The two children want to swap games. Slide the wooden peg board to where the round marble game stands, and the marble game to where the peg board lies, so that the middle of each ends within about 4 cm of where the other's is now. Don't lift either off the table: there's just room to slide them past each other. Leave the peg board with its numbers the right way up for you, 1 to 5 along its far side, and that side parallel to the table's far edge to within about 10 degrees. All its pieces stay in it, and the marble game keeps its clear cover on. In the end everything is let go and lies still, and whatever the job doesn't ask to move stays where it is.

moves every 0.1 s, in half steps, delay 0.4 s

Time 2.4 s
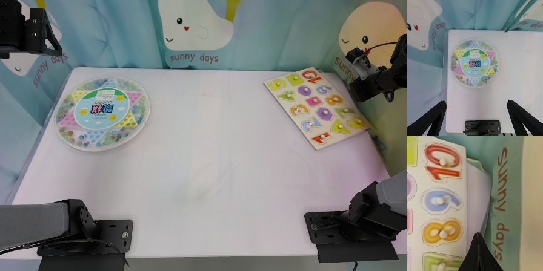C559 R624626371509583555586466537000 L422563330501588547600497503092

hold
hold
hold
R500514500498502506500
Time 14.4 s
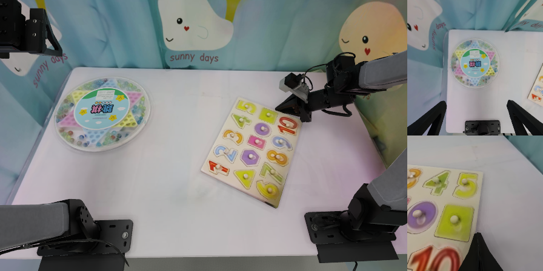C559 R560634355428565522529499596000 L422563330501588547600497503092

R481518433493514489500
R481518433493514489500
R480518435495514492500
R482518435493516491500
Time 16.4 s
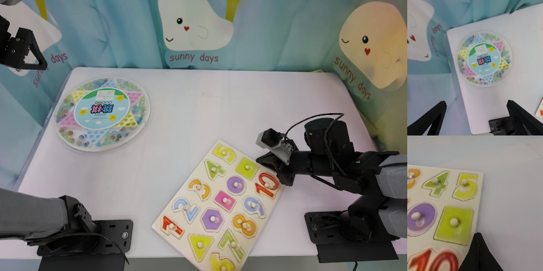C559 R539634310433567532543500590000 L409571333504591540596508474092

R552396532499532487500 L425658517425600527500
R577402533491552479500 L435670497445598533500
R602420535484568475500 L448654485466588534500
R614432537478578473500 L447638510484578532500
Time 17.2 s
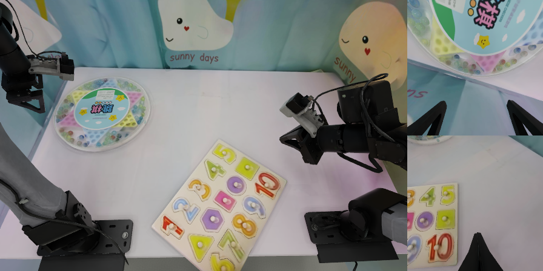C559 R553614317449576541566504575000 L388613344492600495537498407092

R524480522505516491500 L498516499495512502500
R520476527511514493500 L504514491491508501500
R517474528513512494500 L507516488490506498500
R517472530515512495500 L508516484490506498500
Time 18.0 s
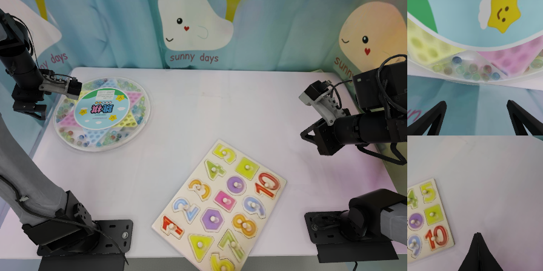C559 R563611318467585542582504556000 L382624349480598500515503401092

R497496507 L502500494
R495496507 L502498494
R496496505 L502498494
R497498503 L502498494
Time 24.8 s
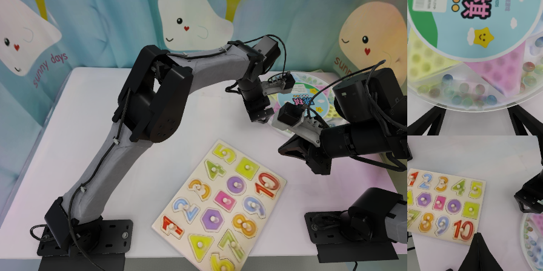C559 R544606302444580521535500594000 L548634356547588509518500402092

R465520412501436515500 L544484491500504472500
R465520412500436517500 L517468489500506478500
R467520413499436519500 L497450486498504482500
R471524412499436521500 L482432485499502487500
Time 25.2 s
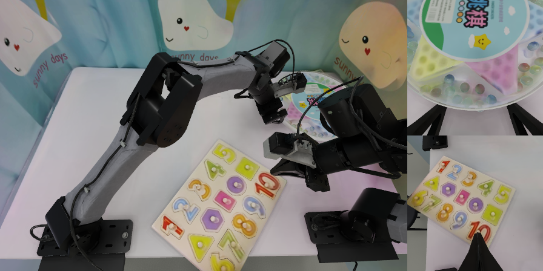C559 R539610290439579502505502600000 L559634356559580512519501402092

R476530410497436520500 L469416491499496487500
R480534405497436520500 L452404497501486487492
R483534404497436520500 L431396506503476486492
R485528415497444520500 L395390518507462488484
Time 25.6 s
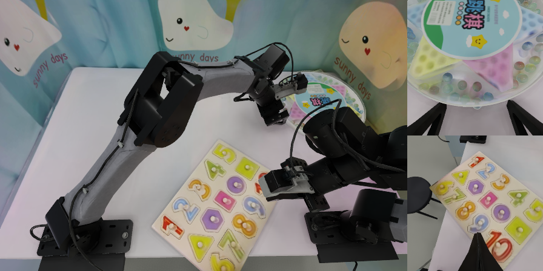C559 R536615277439577482474502597000 L560634355562577511518500402092

R487524427495452519500 L372392528511450487488
R486512448495464519500 L358394536515444489483
R488504459495474518500 L357398540518440487489
R487494474496482516500 L355404539517440489483
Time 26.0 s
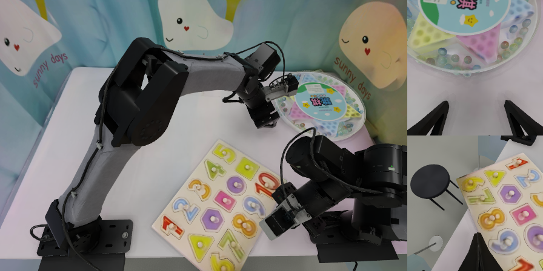C559 R535623263446575462445504584000 L548631349558581510523495403082

R489492479495488513500 L352412534514438490489
R491490484496490511500 L351416533514438492483
R493492485495492509500 L344422527511438493489
R496494483495492507500 L338430520506440496483
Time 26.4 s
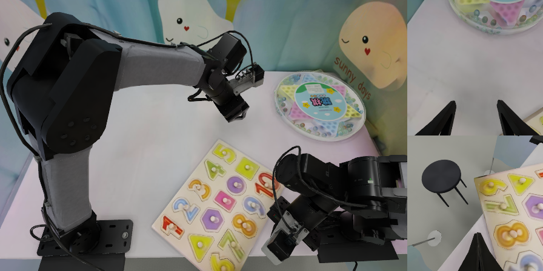C559 R535628256451574453433503574000 L521622347549584523547497412060

R496494483493492506500 L332438513503440499489
R499496487493494506500 L331442511501440498483
R499498491497496503500 L330448504500440500488
R500498496 L329450499498442499484
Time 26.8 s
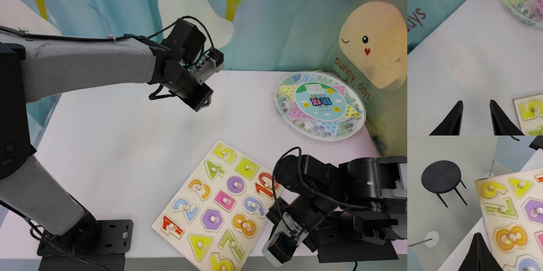C559 R534627256450572452432501573000 L496614349538584538571499430039

L330452498498442499490
L353456498498450499491
L377458498500458500500
L419458504505472498494
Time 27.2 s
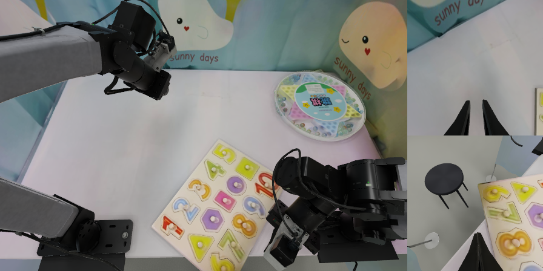C559 R534627254450570449429501571000 L468607350523586545589500455017

L446450512511480498500
L474450518516488497500
L490450522519494496500
L495450524520494497500
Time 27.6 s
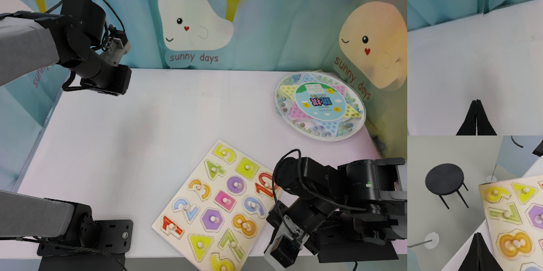C559 R534627254450570449429501571000 L444605347509590542598500479001

L495450526520496497500
L496450528520496497500
L496450528522496498500
L497456525520496497500
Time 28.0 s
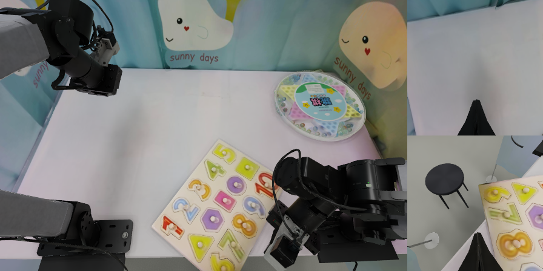C559 R534627254450570449429501571000 L440605346507592539599499484000

L497472518514496497500
L500484517510498497500
L501494515506498500500
L500498511
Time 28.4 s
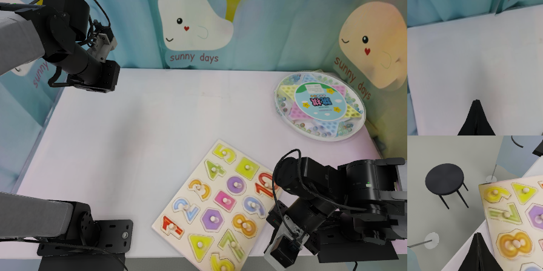C559 R534627254450570449429501571000 L440602347507590543599500485000

L502502507
L501504503
L502504501
L501506498
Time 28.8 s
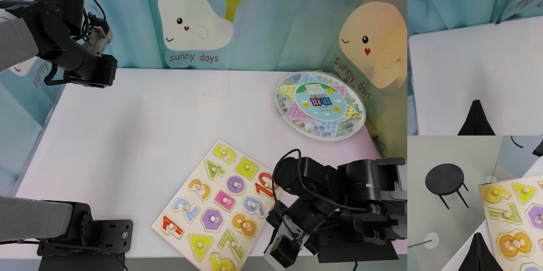C559 R534627254450570449429501571000 L439599349507588547599499486000

L501506498
L499506497
L501506498
L501506498
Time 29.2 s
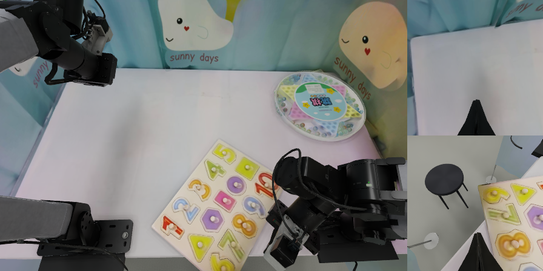C559 R534627254450570449429501571000 L439598350507587549599500486000

L501506498
L501506498
R502514507 L501506498
R504528512 L501504498
R505538515 L501504498
R505544515 L501504498
R506542507 L501504498
R504536501 L501504498
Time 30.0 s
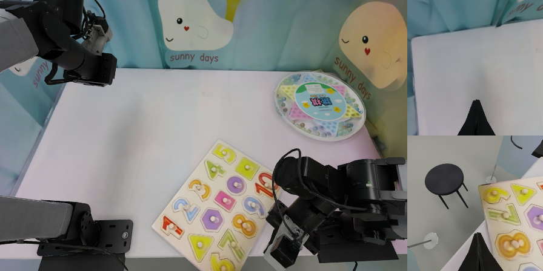C559 R534627254450570449429500570000 L439598350506587549599500487000

R500528500498500506500
R502526501496502505500
R497520503496502505500
R491514507495502502500
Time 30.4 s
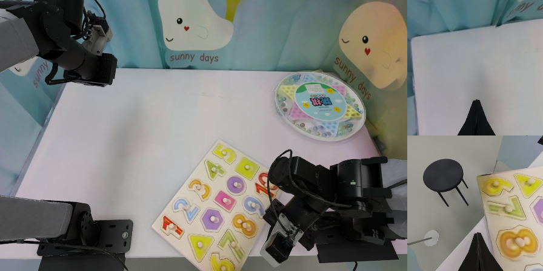C559 R534632256452572449429502570000 L439599350506587548599500487000

R485512511
R480512518
R473514522500506500500
R469516525502508501500
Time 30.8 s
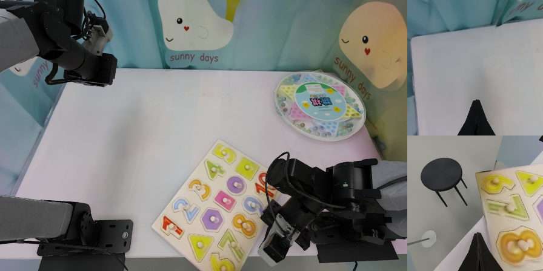C559 R533635256451571449428500570000 L439599350506587548599500487000

R459516529504510500500
R450516537506514500500
R440516546507516498500
R435514552509518499500
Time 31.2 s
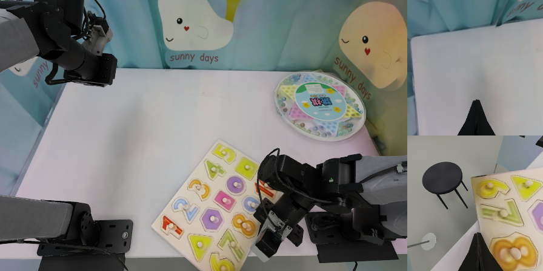C559 R530635257451568446428502569000 L439599350506587548599500487000

R431514557509518499500
R433516558509518499500
R434516561510518497500
R436516561508518497500
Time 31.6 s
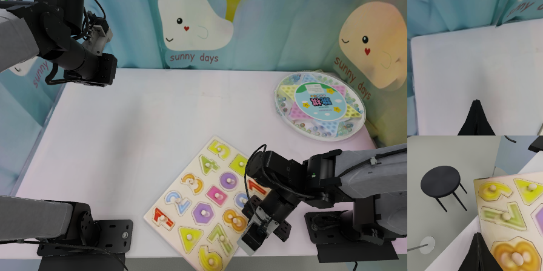C559 R523634259450567445428504570000 L439599350506587548599500487000

R439516565508518497500
R441516565506518496500
R443516566503518497500
R445518567504520495500
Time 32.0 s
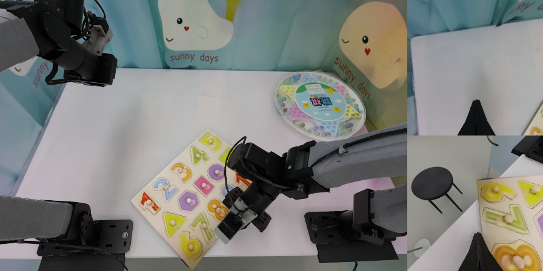C559 R512634264448568448430502572000 L439599350506587548599500487000

R451518567502520494500
R454520566502520494500
R455520568500522494500
R457522569501522492500
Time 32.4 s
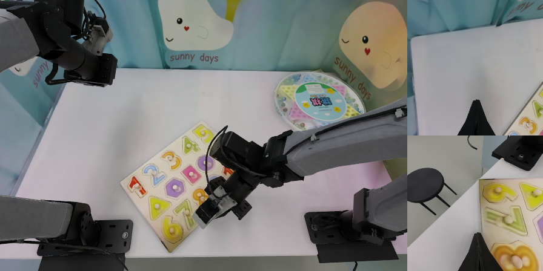C559 R501634271445568451433500574000 L439599350506587548599500487000

R459522570499524491500
R460522572499524491500
R462524571499524491500
R464526572498524489500
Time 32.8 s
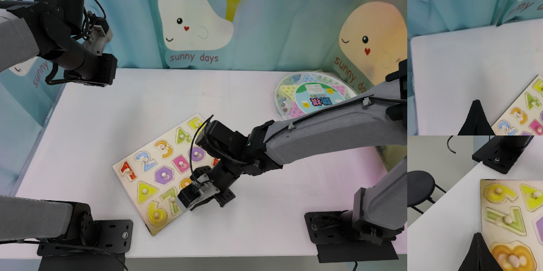C559 R492634278442567454437499578000 L439599350506587548599500487000

R466528573498524489500
R467528575498524489500
R471530577498526489500
R473530577496526488500
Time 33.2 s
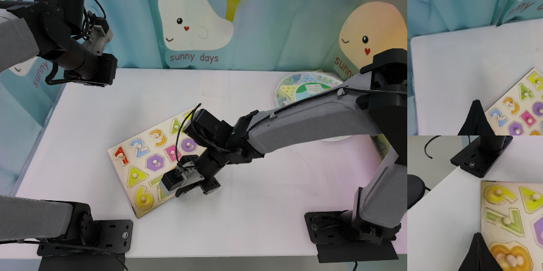C559 R483633286439567458442497581000 L439599350506587548599500487000

R473532577496526488500
R472532579498524489500
R475532583498524489500
R476532581496524488500
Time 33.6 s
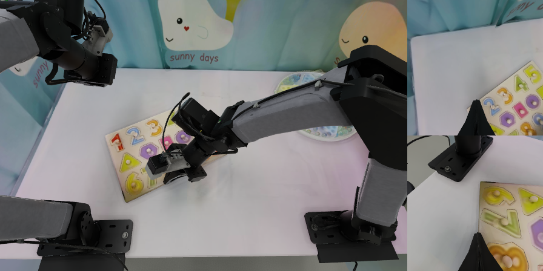C559 R475633295436567462447497585000 L439599350506587548599500487000

R477532583496526488500
R480534580494524487500
R485536573494522487500
R486538572492522486500
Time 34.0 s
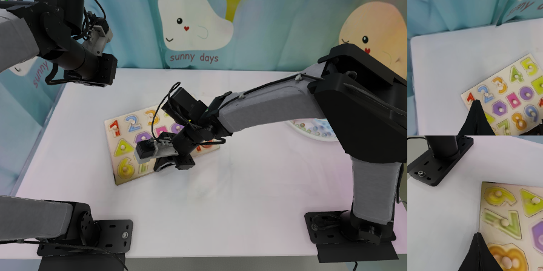C559 R468633304434567467453497588000 L439599350506587548599500487000

R488540570492522486500
R488540570492522486500
R495540564492520488500
R499540559492520488500
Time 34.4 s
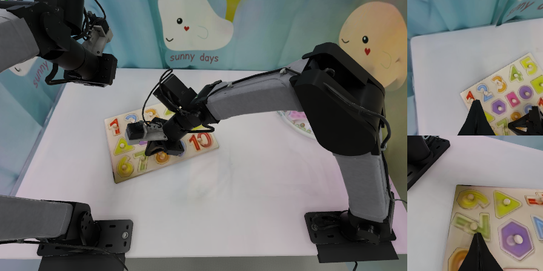C559 R461632315431567473460496591000 L439599350506587548599500487000

R511536532492516488500
R520530510492514488500
R528506494492512488500
R530482483493510489500
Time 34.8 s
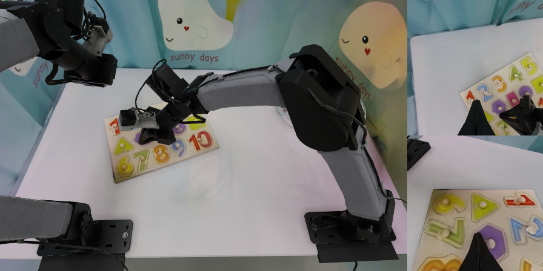C559 R455632323429567477465496594000 L439599350506587548599500487000

R539450487495514490514
R547424490497518490506
R568416496499528491505
R589426502500538489500
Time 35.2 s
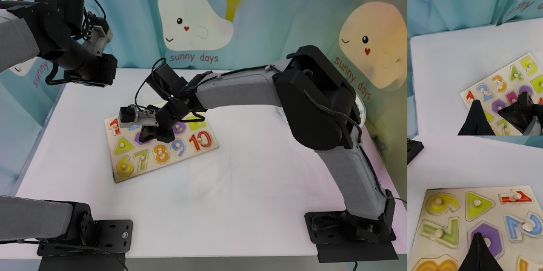C559 R456632325430568478468498595000 L439599350506587548599500487000

R631444509497554484513
R656454523498568482511
R673454535498578482515
R674448549500584483510
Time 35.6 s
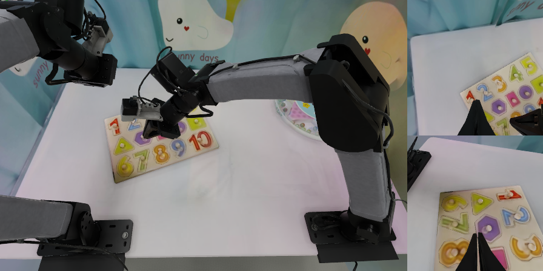C559 R462622322431570482475499597005 L439599350506587548599500487000

R674448549497586484515 L508498501501498498500
R681458541494586481510 L519496501503496499500
R689470533491586479515 L545490504505486498500
R693476528488586476510 L564486507509478499500
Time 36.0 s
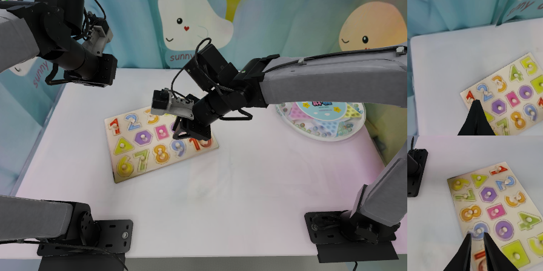C559 R485612321434575500501501600023 L439599350506587548599500487000

R697480523483586477515 L592486511515464499500
R698482519481586476510 L606488519520452499500
R701484512479584477515 L615502529526444499500
R698482507478584479510 L616508539530436499500
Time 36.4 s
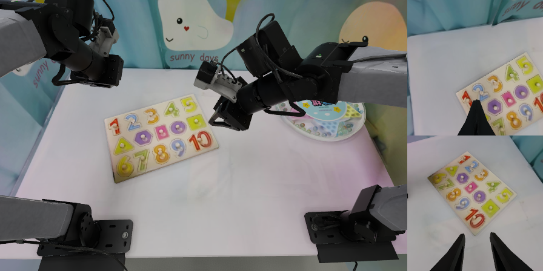C559 R509601326442578523537500593042 L445599349507588548599500487000

R697474506479582481515 L616514548539432498500
R690460508480580484510 L621520554544432497500
R688456505480578486515 L621540552544432495500
R685458502479576488510 L622556550544432497500
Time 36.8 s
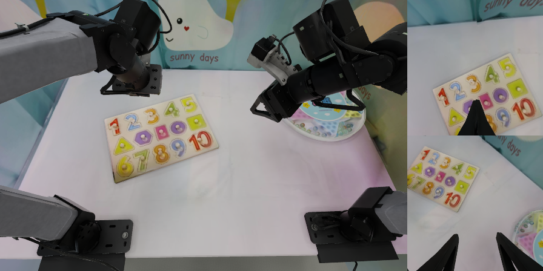C559 R537594330460584537570502571062 L465604346497587548600504498000

R661470493478566490511 L603560543540438496500
R635480489478556491506 L583554536535446498500
R594498489479538492505 L542532524528458500500
R568506489481528493500 L520514520523466502500
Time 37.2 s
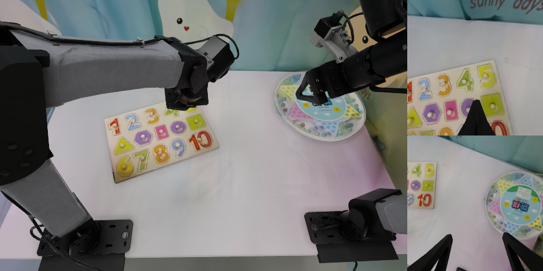C559 R565586334480588543593503537081 L488616349480581555597508522000

R541510488487518495500 L499494515518478505500
R529508492491512495500 L493484512513484505500
R522510493494510493500 L488482508511490506500
R520508497494508493500 L490484509509494505500
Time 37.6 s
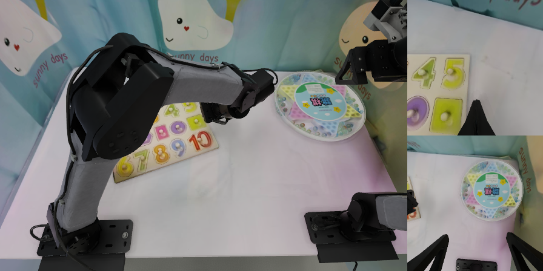C559 R584580334493591541599503511090 L505629353470575559590503543000

R520508497494508493500 L492488510506496507500
R520508499496508494500 L493488508506496507500
R517508500496508494500 L493490508504498506500
R513506501497506497500 L494494504
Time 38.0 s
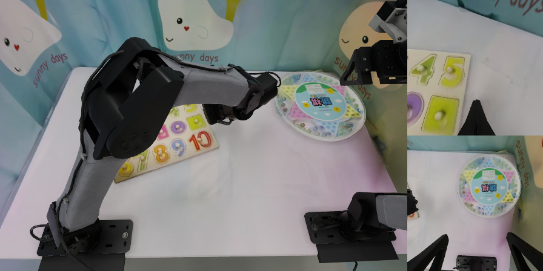C559 R586580333494592538600503508091 L505629354466573560587500549000

R506504500 L495498502
R504502500
hold
hold
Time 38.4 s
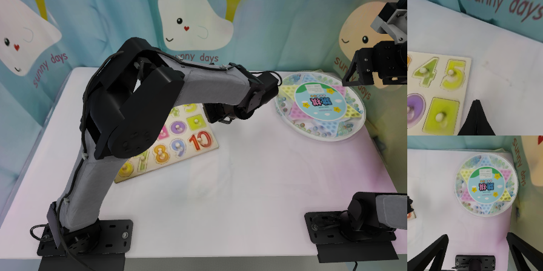C559 R588580333497593537600501506091 L505628354464571561587500550000

hold
hold
L495496492498508499500
L492492482498516499500
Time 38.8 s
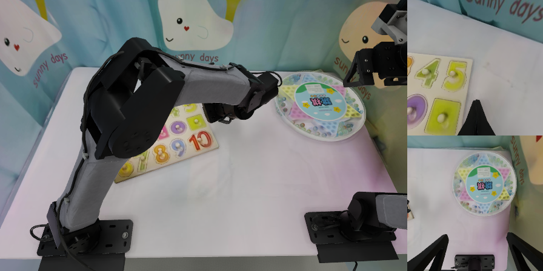C559 R589581333498593536600500505091 L504627355463570561587502550000

L477480453497538497500
L472452434497556490500
L473426407494586481500
L484418396495610474500
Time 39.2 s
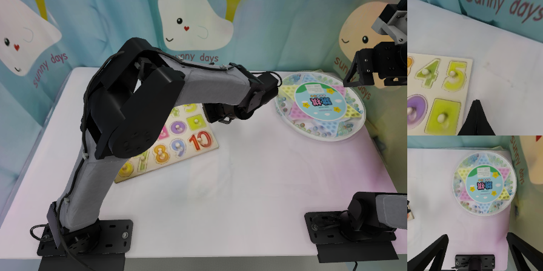C559 R589581333498593536600501505091 L503628354463570561587503549000

L483444380491628477500
L487466375490638481500
L492492373488642487500
L488508369489646489500
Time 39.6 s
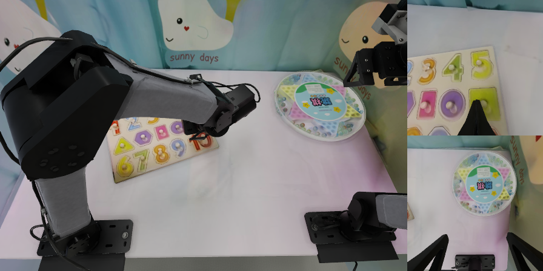C559 R589581333498593536600501505091 L490626340475574563596511525000

L492520379492632493500
L496526385494622493500
L508526407494596493500
L509522424494576493500
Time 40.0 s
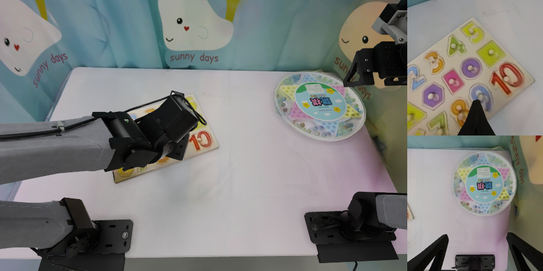C559 R589581333498593536600501505091 L479622319516581557594505466000

L518512447497552490500
L520502465501534487500
L519498477501522485500
L519496484501516485500
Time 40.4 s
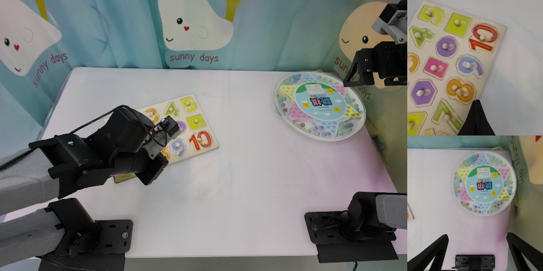C559 R589581333498593536600501505091 L473626306538584539568503427000

L518496486501514485500
L518496487501512487500
L516494491501508487500
L516490497502506488500
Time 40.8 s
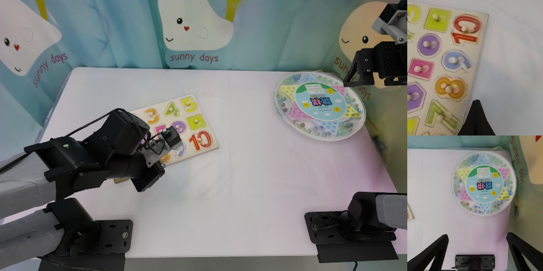C559 R589581333498593536600501504091 L473628302542585532558502418000

L512492502504504491500
L509492505504502495500
L506494507
L503498503
